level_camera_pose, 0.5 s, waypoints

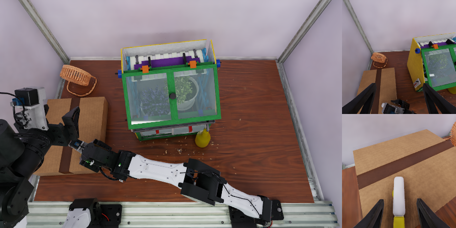R -332 778 204, -76 55 35, 41 0 91, 56. L -284 464 230, 7 40 91, 100 1 -8, 79. Camera 875, -1 91 42, 100 1 0
R417695301424555535541500591056 L429616307507540591600501492079

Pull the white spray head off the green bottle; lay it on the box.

R431682294424556534540500591056 L429616307508540591600501491080
